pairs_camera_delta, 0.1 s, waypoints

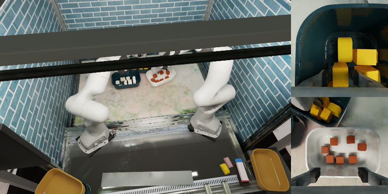R 138 -216 1479, -1 60 80, 88 -38 29, 76. L -33 -312 1653, 0 60 80, 3 80 -60, 43. Camera 1191, 0 -59 -81

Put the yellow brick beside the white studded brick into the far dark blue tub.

R: position x=+0 y=+0 z=-1 rotation rx=+0.4 ry=+0.0 rz=-0.2 grip=+1 | L: position x=-3 y=-8 z=-23 rotation rx=+0.3 ry=-0.4 rz=-0.2 grip=+1
